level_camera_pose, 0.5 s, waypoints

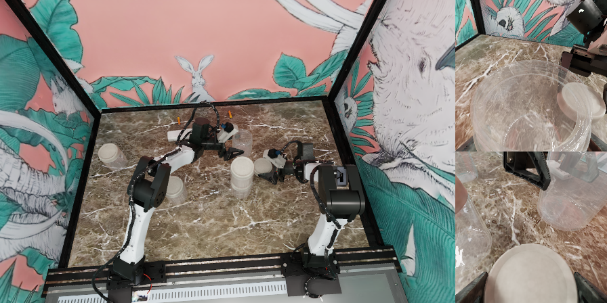R 129 940 461, -86 44 28, 31 1 95, 82. L 31 899 546, 94 30 13, 18 -13 -97, 84. Camera 992, -2 87 49, 100 2 0
R532735365414544528531501595082 L508725386594530513518487403084

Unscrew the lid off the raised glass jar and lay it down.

R533739366415544530534501594065 L508719392594526523524499403065
